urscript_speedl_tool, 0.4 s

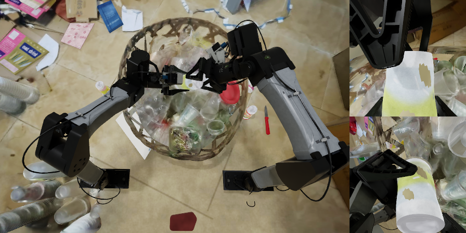R 69 519 261, -72 69 11, 68 72 -11, 79. L 39 566 279, 98 20 3, -4 35 -93, 58. Camera 964, -1 97 25, 100 1 0

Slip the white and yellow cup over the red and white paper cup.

speedl(in_tool([0.001, 0.004, 0.016, -0.01, 0.01, 0.01]), a=5) # right
rq_move(104) # right
speedl(in_tool([0.000, -0.003, -0.002, 0.01, 0.00, 0.00]), a=5) # left
rq_move(101) # left
